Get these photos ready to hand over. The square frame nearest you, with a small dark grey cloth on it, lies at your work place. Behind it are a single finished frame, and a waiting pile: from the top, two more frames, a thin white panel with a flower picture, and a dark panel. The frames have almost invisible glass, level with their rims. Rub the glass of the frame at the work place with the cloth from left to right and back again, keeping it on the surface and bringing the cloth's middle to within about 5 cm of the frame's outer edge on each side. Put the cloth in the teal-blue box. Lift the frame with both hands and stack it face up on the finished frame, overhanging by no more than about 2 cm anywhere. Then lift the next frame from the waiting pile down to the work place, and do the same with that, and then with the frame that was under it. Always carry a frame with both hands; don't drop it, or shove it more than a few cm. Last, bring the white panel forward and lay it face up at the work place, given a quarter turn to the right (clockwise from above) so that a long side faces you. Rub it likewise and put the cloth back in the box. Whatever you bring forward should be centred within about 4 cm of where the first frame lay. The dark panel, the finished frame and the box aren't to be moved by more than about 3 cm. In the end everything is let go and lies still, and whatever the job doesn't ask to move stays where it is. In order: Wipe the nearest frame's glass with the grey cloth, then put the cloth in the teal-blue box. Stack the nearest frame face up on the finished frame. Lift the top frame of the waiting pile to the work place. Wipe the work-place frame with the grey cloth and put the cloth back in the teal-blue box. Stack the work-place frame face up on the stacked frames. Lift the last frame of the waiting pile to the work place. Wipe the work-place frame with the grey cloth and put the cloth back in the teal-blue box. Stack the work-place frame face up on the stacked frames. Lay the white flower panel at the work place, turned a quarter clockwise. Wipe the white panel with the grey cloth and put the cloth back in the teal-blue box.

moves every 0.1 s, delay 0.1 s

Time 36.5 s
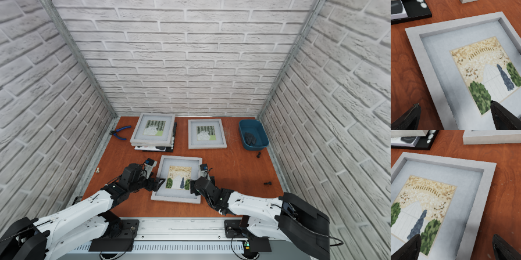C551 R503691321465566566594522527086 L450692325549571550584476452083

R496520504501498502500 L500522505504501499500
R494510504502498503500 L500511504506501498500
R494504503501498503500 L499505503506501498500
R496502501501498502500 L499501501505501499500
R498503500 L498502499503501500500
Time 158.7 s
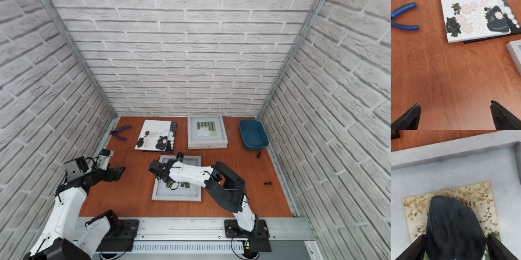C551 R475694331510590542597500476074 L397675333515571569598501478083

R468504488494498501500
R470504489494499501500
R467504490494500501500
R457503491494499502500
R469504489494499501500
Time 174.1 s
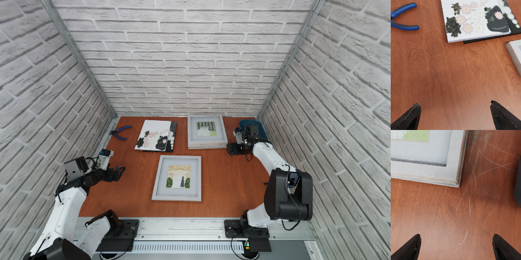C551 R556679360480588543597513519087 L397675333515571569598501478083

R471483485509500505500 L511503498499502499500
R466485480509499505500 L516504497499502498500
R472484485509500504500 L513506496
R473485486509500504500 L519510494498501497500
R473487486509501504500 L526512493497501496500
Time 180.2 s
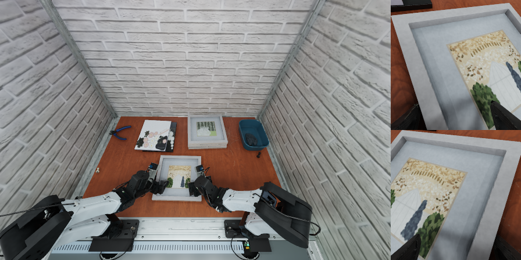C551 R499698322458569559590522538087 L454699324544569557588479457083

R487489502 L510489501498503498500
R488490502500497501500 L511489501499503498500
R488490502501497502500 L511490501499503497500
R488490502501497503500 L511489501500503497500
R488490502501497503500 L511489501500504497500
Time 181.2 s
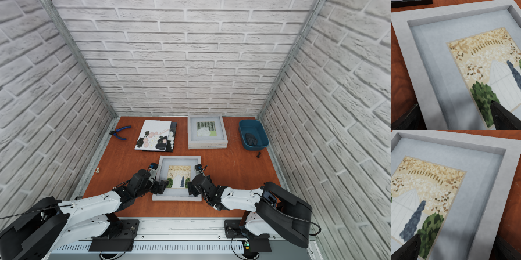C551 R499698322461572558591520537087 L453699323542572555589480458083

R489490502502498504500 L510490502502503496500
R490491502502498504500 L510490503502503496500
R490491502502498504495 L510490503502503496500
R490491502502498505495 L510490503503503495500
R490491502502497504500 L510491503503503495500
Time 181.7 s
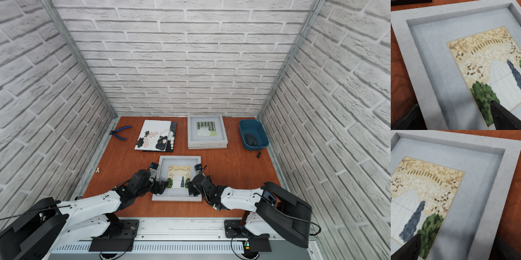C551 R499698322462572558591519536086 L453699323542573554589480458083

R489491501502497504500 L510491503503503495500
R489491501502497504500 L510490503503503495500
R486485496502492507500 L511483502504505492500
R484478492502487510500 L513475500505508490500
R486470490501487509500 L512466499504507491500
R488464489499488508500 L511461498503507493500
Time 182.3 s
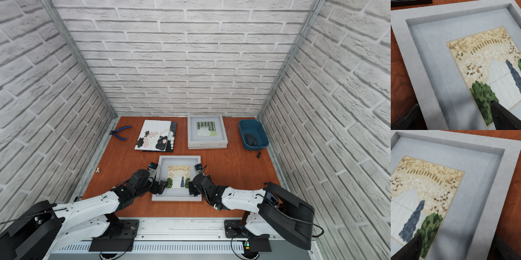C551 R499696322460572557590519539084 L453697323543572554588478458083

R490456492498489506500 L513451501503506494500
R491449497498490505500 L514445505503505495500
R491442505499490507500 L517442511503505495500
R491440508500488508500 L519443516503504495500
R492445515500486508500 L524450526503504495500
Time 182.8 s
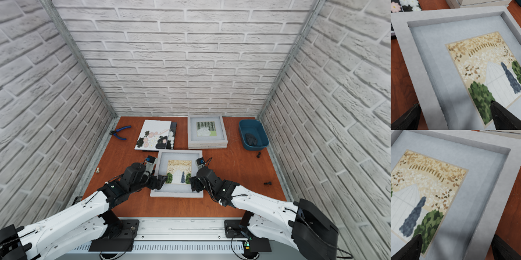C551 R501680323458572555589520542084 L455679325546569556587476457083

R492450519500485508500 L528457533503505496500
R493462522500484508500 L531468537502505496500
R492473522499484508500 L532474536503506495500
R489484518498483508500 L530479530504507495500
R489489518498484508500 L532482531504507494500
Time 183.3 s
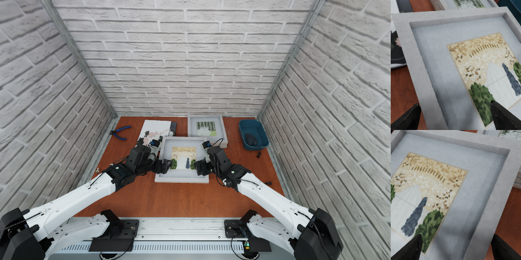C551 R508666337457571555588520543084 L462666338545568557588476459083

R491489521499484509500 L535481535505507494500
R490488520500485509500 L535481535506508493500
R491489522500485509500 L536482538507508493500
R492490522500485510500 L537483540508508492500
R491492519499485510500 L537483538508507492500
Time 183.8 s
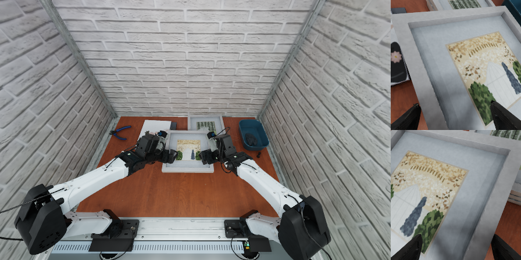C551 R515666349456573553587521544084 L469666350544570556588476459083

R492493520499485510500 L538485539508507493500
R491494521498485510500 L538485540507507494500
R489495517498486510500 L535486536507507494500
R488496517497486511500 L535489535506507494500
R489498516496485511500 L536492534504507495500
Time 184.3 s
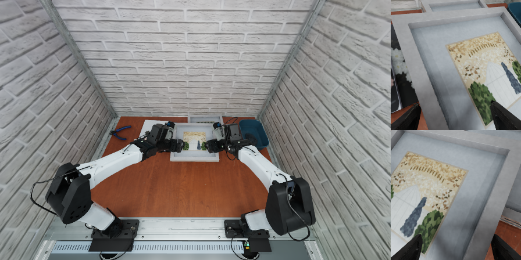C551 R523665364456572553588521543084 L477665365545569557588477459083

R487498513496485511500 L534493530504507495500
R488499514496485511500 L536495531503507496500
R487500514495485511500 L535497530502508496500
R485499511495485511500 L534498527502508496500
R485501513495485512500 L535500528502508496500
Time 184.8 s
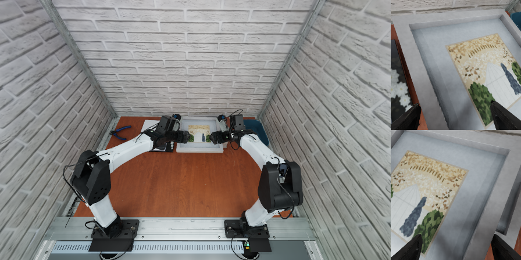C551 R531665378456572553587521544084 L485665379545568558588476460083

R484503513495485512500 L536503527502507497500
R482504509495486512500 L535503524502507497500
R482507510495486512500 L536506524502507496500
R480510510495486513500 L536508525502507496500
R478508508495486513500 L534507522503507496500
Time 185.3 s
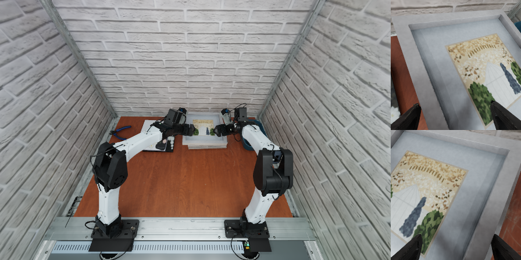C551 R538667391456572553587521544084 L492666391545568558588476460083

R476512505496486513500 L533510519503507496500
R473513499495486513500 L531512513503507496500
R472513499496486513500 L531511513504507495500
R470511497496486513500 L529509511504507495500
R468511492496486513500 L527509507504507495500
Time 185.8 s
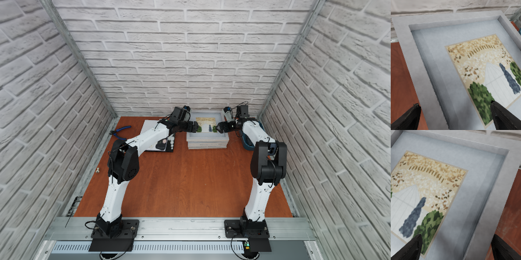C551 R543672399455572553587521544084 L496671399545567559589476460083

R466509489497486513500 L526506504505507495500
R465508487497486513500 L524505502505507495500
R465508487497487513500 L524504502505507494500
R465510486496487513500 L525506502505507494500
R465512485496487513500 L525508502505507495500
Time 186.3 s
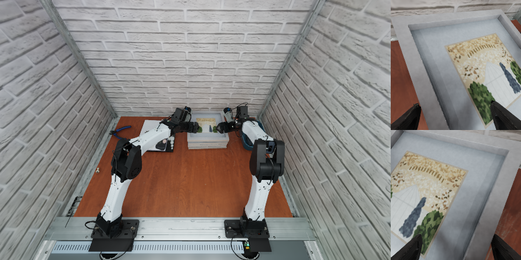C551 R543675401455572553587521545084 L497674401544568559589476460083

R466514484495487513500 L525509501505507495500
R465512483495487513500 L524507500505507495500
R465511481494487513500 L524504499505507495500
R464509480494487513500 L523503498504507495500
R464509480494487513500 L523503498504507495500
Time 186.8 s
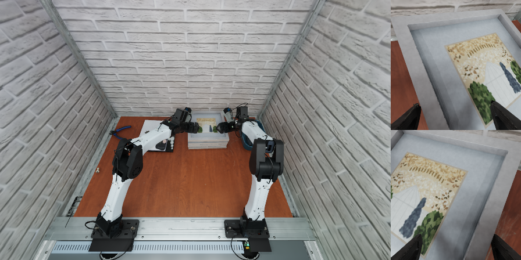C551 R544676403455572554587520545084 L498675402545567559589476460083

R464509480494487513500 L523503498504507495500
R464510480494487513500 L523504498504507495500
R464510480494487513500 L523503498504507495500
R464509480494487513500 L523503498504507495500
R464513479494487513500 L523508497504507495500
R465516479494487513500 L524512497504507495500
R465520478493487513500 L524517497504507495500
R464523477493487513500 L523521496503507496500
R464525477492487513500 L523524495503507496500
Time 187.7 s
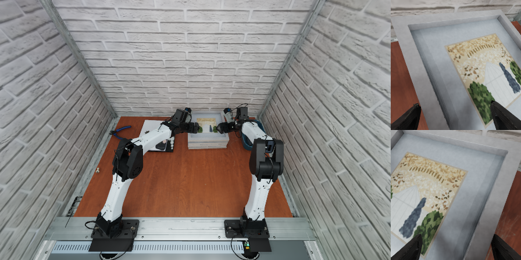C551 R544677403455571555587520545084 L498676402545566560588476460083

R464526476492487513500 L522526494502507496500
R464525475491487513500 L521527492501507497500
R464524474490488513500 L520527491500507497500
R465525472489488513500 L520525490499507498500
R465528470487488513500 L519526488498507498500
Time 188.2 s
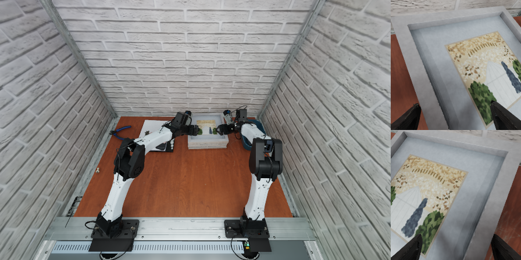C551 R544680403455571554587520546083 L498682402545567559589476460083

R478528473487492510500 L507526492498504500500
R490527477488495507500 L495525495497501502500
R502526481489498504500 L484524498497498504500
R513526485489501502500 L473523501496495506500
R513513486490501502500 L473509500496496506500
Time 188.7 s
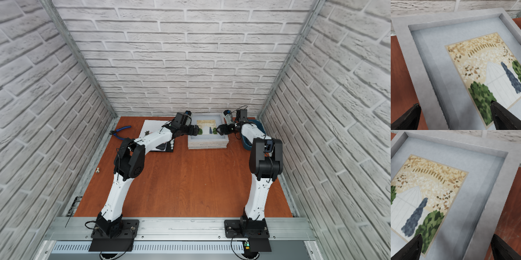C551 R544680403454570555586520547083 L498682403546566560588476460083

R513499488491501501500 L474495499496496505500
R507488488493499499495 L469489496496497506492
R504482486494497497495 L461484497496497506492
R495489483495495495490 L447488498496498506500
R489493481497493493490 L437497498495498507500
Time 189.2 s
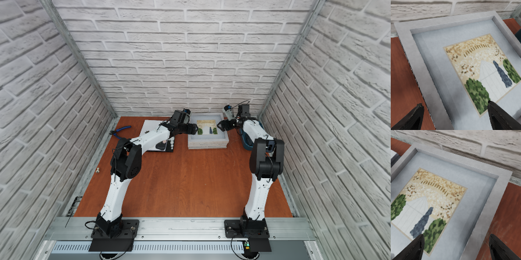C551 R545671406453568557584515551077 L496676401549565558586473457076

R484498480498492492490 L432512496493497509500
R489504482496495494490 L445525494492496510500
R494507484496497494490 L453531492491497510500
R499509486495499493490 L457530491491498509500
R499509487496499493490 L458525490491498509500
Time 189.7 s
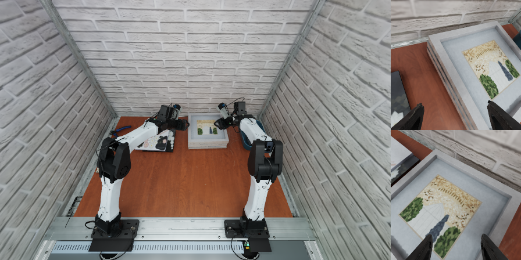C551 R536666405450567556578506562057 L483670402551565557585473455075

R501508487495501495490 L460521493493496509500
R502508487495501495490 L460519494494495508500
R505507488495502495490 L463521493493495508500
R505508489496502495490 L464523493493495508500
R504508489496502496493 L464523494493495509500
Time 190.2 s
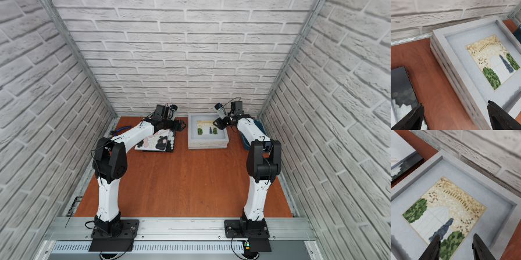C551 R533666405451567556575500566038 L478670401552566554584472453075

R503508489496502496500 L464524493492495509500
R504509489495502496500 L464523493492495509500
R504511488494502496500 L464523493492495508500
R507513488493503497500 L467522493493495508500
R509513488493503497500 L470522493493494508500
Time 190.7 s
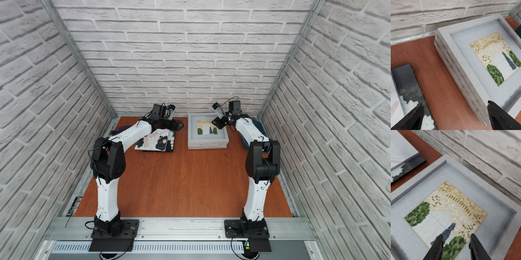C551 R530664405451566557573496568033 L474670401552567553583472452075

R511513489493504497500 L473523493493494508500
R511513489493504498500 L474524493493494508500
R511513489492504498500 L474525493493494508500
R511513488492504498500 L474524493493494508500
R510513488492504498500 L476521495494494507500
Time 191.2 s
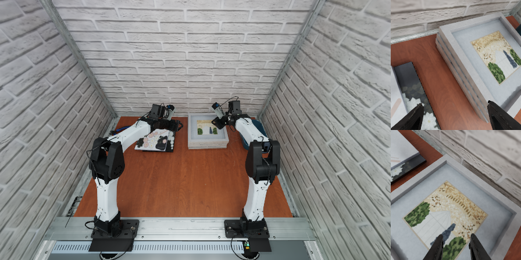C551 R530664405451566557573495568033 L472671400552568552584472453075

R509512489493503499500 L482514499496495506500
R506510492494502499500 L490506500499497504500
R503508495496502500500 L497501500
R502505498
R502503500
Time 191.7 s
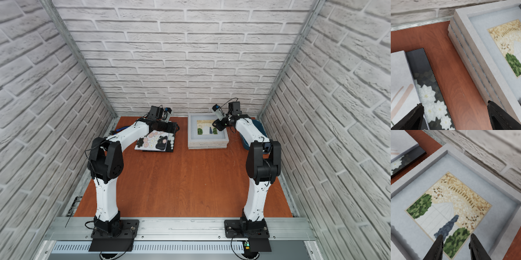C551 R531667402454571554574498567033 L467675399545573551588476458075

L502499500
R501499502 L502500500
R500499502 L502500500
R499499501 L502500500
R499499501 L502499501
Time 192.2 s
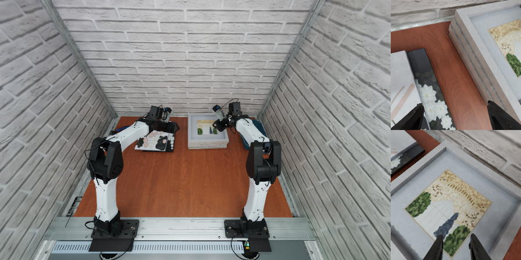C551 R532667401454571553575499566033 L466675399544573551588476458075

R499499501 L502499501
R499499501
R499499501
R499499501
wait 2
R491498500503497498500 L489498500499501500500
R482496501505494496500 L478498499
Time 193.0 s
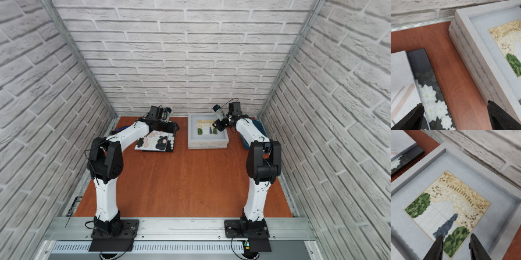C551 R532667402454570554575498566033 L466675399544573552588476458075

R477495501507492494500 L469497497498503500500
R470493501509490493500 L462497495497503500500
R467494501510489491500 L458499492495504501500
R467494501511488491500 L458502489494505501500
R468496502511488490500 L458505487493505501500
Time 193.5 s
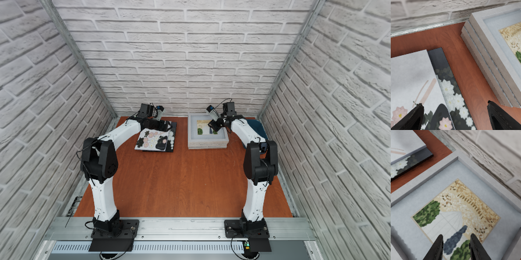C551 R523666401453569554568490573033 L453673401545573551587477457075

R476496502509491492500 L468505487493505501500
R476498503509491491500 L469505487494505501500
R474498504510491491500 L468503488494505501500
R469498504511489490500 L462503490494505500500
R473499505509491492500 L468501492495504500500
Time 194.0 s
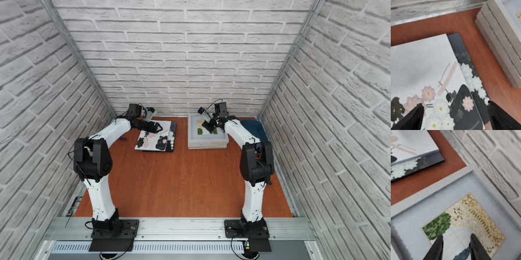C551 R512665400452568555557477579033 L438676399544577546587476456075

R472500506509491491500 L468506493495505500500
R472503507509491491500 L470514491494506500500
R469507507509489490500 L466521491492506500500
R473512506507491491500 L472524492492505500500
R472514505507491490500 L472533492490504499500
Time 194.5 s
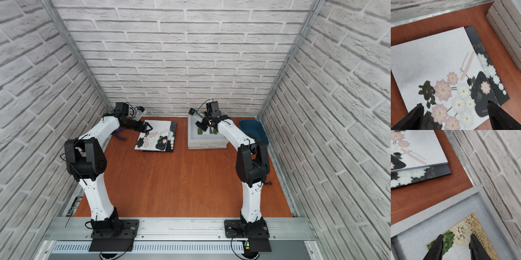C551 R501661400451566557545463581033 L422674399543578545586478454075

R470514505507490489500 L474539490489505499500
R465511506509489489500 L471542491490505499500
R473511505507491491500 L478534491491504499500
R470514503507490490500 L483531491492504498500
R465514505509488488500 L488529493493504498500
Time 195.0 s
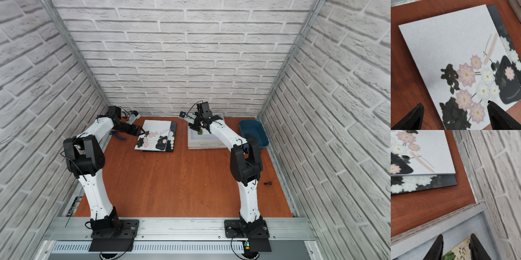C551 R490662400450565557531452582033 L410683397542582539586478454075

R467513506508490489500 L492526495493504497500
R461517502509487487500 L496523494493502497500
R460520500510486485500 L499519493493501496500
R471520502507489488500 L502515493494501496500
R470525501508488486500 L502515493494501496500
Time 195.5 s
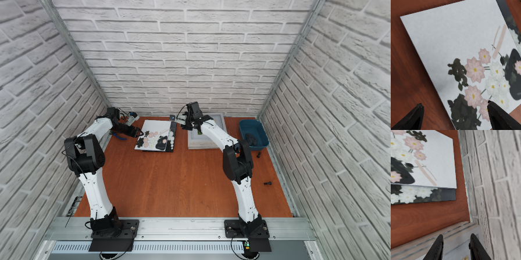C551 R476661401448563558513438578033 L407686398542583537585479451075

R469529501509487485500 L502515493494501496500
R466534502512484483500 L501514494494500497500
R463540500512482482500 L501510496496500498500
R466544500513482482500 L500503498
R471543502514483483500
